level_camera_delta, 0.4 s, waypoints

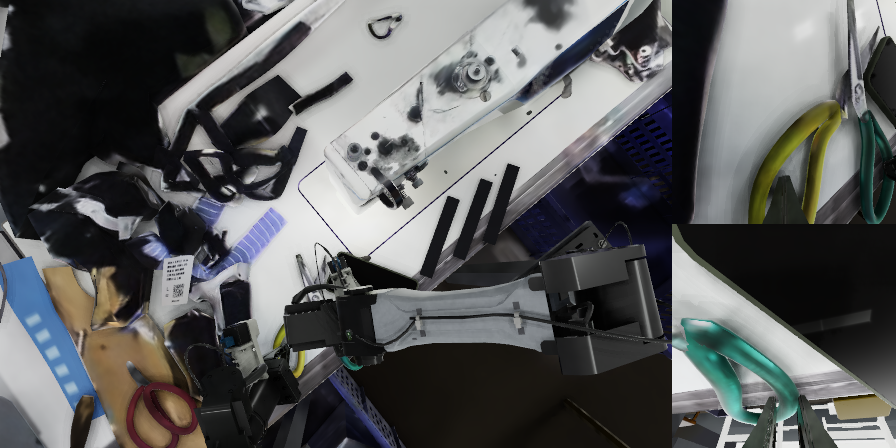R 41 755 -102, 6 96 -27, 93 5 36, 17. L -89 759 -132, 27 80 53, 87 -45 23, 0. Camera 773, 0 99 11, 100 0 0

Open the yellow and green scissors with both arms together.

R499500502501500499490 L491497511501503502500
